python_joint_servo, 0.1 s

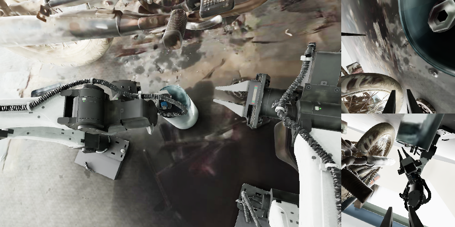R joints 6 67 44 -36 -81 103, 198 -100 244, -3 99 -13, -94 -7 -32, 22. L joints -68 73 56 -70 -46 12, 188 145 173, 68 25 -70, -70 -8 -71, 15. Camera 49 -192 712, 16 37 -92, 33 -90 -30
right.servo_j([0.111, 1.172, 0.773, -0.628, -1.413, 1.790])
right.gripper.move(0.022)
left.servo_j([-1.184, 1.281, 0.981, -1.229, -0.798, 0.215])
left.gripper.move(0.015)

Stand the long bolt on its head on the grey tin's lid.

left.servo_j([-1.025, 1.248, 0.963, -1.132, -0.655, -0.039])
left.gripper.move(0.014)
